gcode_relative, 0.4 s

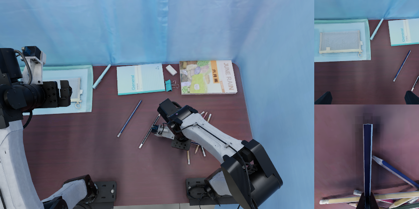R 178 -131 29, -5 -15 -99, 96 -29 0, 6. L 273 268 313, 50 -1 -87, -1 -100 1, 95. Camera 15 -13 867, 35 -2 -93, -4 -100 1

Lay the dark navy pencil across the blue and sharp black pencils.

T1 G91 G1 X9.6 Y41.4 Z29.2 A1.6 B-0.9 C-2.8 S0.0
